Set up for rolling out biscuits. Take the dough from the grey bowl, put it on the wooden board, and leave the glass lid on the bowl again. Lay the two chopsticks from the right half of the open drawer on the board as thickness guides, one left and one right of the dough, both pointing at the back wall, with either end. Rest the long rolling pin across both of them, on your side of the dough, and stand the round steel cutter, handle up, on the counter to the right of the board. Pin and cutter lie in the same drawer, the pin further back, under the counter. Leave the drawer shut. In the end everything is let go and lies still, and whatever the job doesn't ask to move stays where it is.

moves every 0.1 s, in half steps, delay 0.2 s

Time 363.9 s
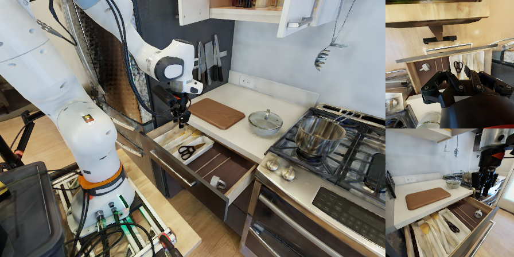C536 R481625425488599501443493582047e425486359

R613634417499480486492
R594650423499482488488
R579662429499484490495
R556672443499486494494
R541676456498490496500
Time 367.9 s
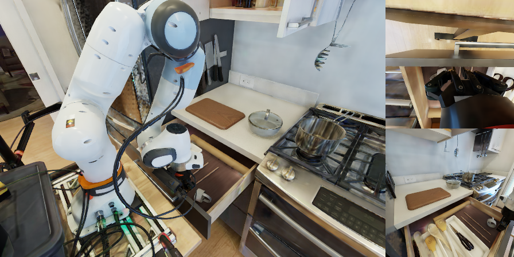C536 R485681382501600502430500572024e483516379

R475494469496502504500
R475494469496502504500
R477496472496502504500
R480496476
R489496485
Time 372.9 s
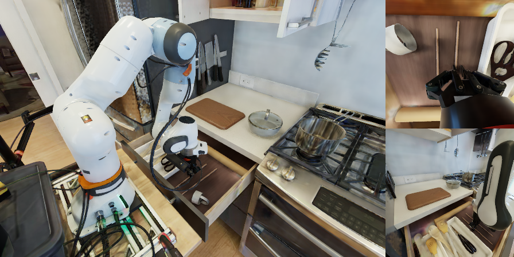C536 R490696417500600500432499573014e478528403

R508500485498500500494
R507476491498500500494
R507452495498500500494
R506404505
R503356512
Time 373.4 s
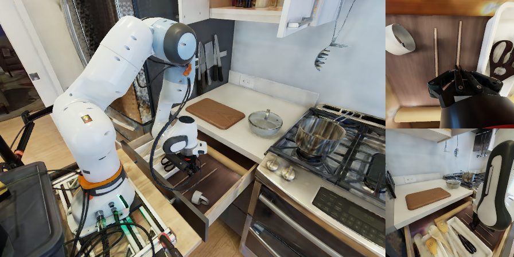C536 R490696417500600501432499574006e477527403

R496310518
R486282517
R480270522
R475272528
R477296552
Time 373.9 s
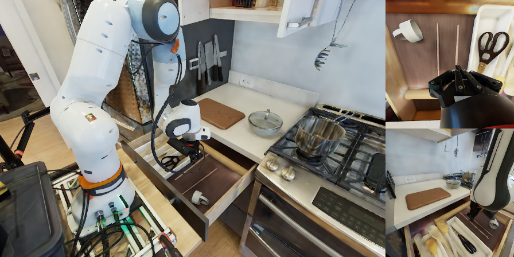C536 R495676424501600500432501573002e464511398

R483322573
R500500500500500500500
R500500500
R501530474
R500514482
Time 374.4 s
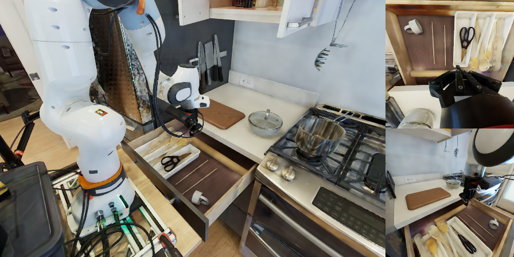C536 R494648437501600503433499574000e444493383

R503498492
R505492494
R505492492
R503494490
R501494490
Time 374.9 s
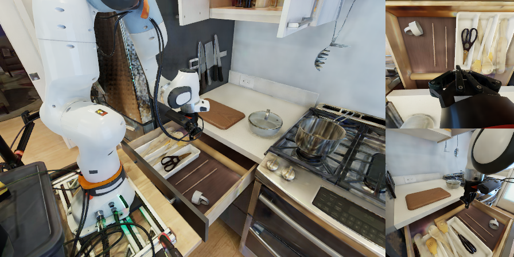C536 R494651436501600501433500574000e446495387

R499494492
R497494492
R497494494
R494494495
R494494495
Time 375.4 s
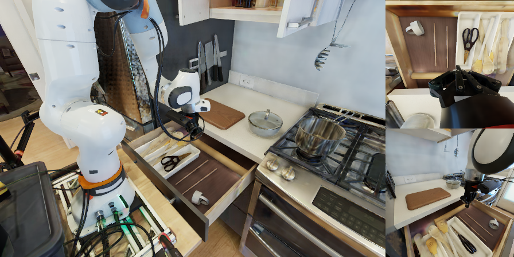C536 R495651435501600500432501574000e446495386

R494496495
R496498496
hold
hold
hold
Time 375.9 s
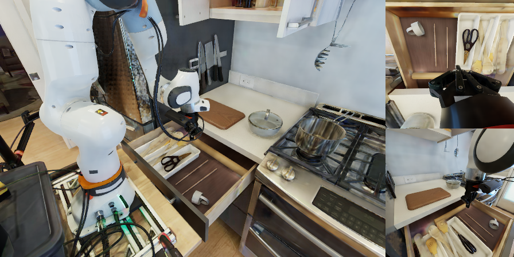C536 R494651435501600500432501574000e445494385

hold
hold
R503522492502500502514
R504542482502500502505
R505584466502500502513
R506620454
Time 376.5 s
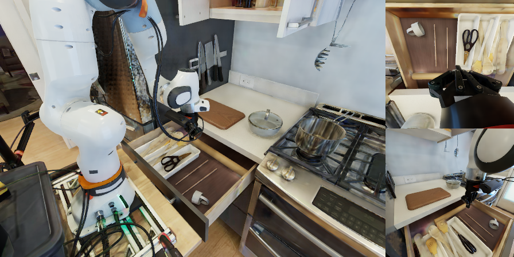C536 R494651434501600500433500574007e446495386

R505656450498496504516
R505678450498496504507
R505674466498496504508
R508662485
R508634501
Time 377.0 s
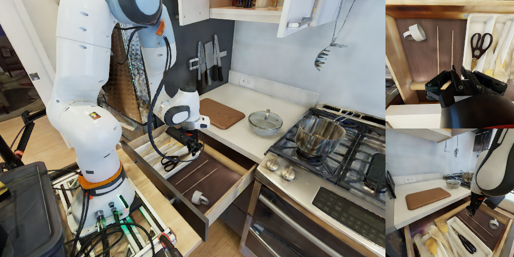C536 R494672423501600500432501573023e459506395

R509610513
R507584515
R506566517
R507552515
R507542511
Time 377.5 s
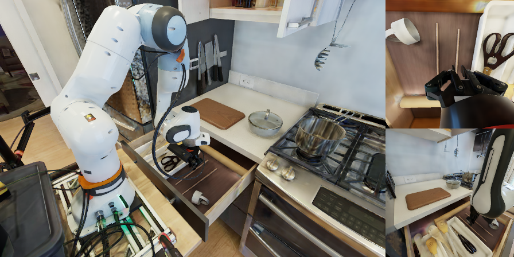C536 R494689422500600499432501573025e471520403

R505536509
R503534508
R503532508
R503532508
R503530508
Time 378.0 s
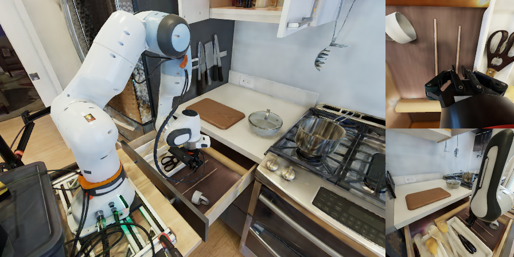C536 R494693422500600499432501573025e473524404

R503530506
R501530506
R501530506
R501528506
R501526508
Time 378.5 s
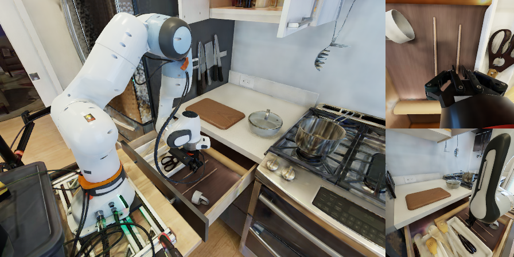C536 R494694422500600499432501573025e474526405

R503522508
R503522508
R503520506
R501520506
R502518504
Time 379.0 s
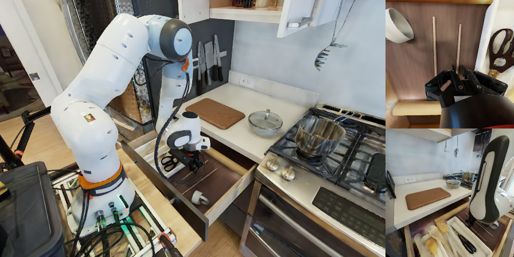C536 R494695423500600499432500573025e475527405

R502514502
R502508502
R500506502
R500506502
R500506502
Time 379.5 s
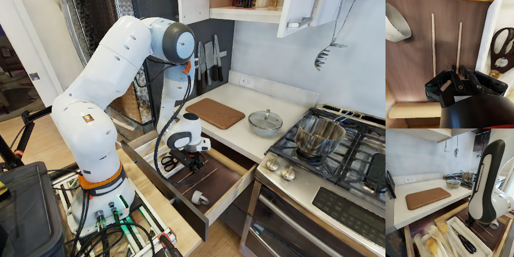C536 R494697423499600500431499573025e476528405

R500504502500502500475
R500500502500502500475
R500500500500502500478
R505500494500502500488
R505500494498502500494
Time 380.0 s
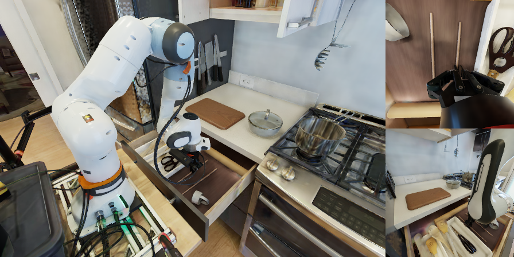C536 R494696424499600501431499573009e476528405

R503500494498500500494
R502474498498500500494
R502448504
R503398512
R498350520
R492306521
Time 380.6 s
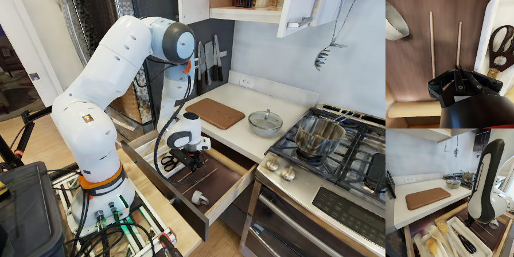C536 R495695425500600501432499573006e475526404

R480278522
R473270530
R468272539
R469300565
R477328586
